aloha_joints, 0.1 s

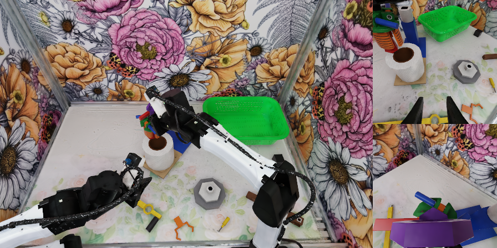R joints 42 100 97 -28 -1 0, 385 51 294, 62 59 -51, 69 -73 0, 22. L joints -62 49 44 -27 -21 -13, 188 72 232, 68 -55 -49, -62 -78 2, 30. Camera -145 -50 876, 65 -1 -76, -2 -100 0
[-1.091, 0.858, 0.776, -0.465, -0.366, -0.227, 0.33, 0.734, 1.753, 1.698, -0.481, -0.019, -0.004, 0.23]

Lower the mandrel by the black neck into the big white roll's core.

[-1.091, 0.858, 0.776, -0.465, -0.366, -0.227, 0.33, 0.722, 1.788, 1.797, -0.662, -0.029, -0.007, 0.00]
